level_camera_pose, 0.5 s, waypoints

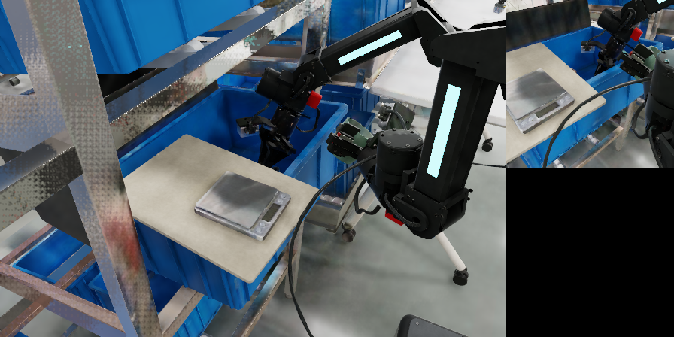R 29 589 755, -40 87 -28, 28 -17 -94, 24. L 195 428 635, -11 12 99, -87 -49 -4, 69. Camera 610, 0 62 78, 100 0 0
R507647439460587472528483406024 L549607409489512599413451496069

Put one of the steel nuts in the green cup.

R518621437436575484480464409018 L549607409489512599413451496062
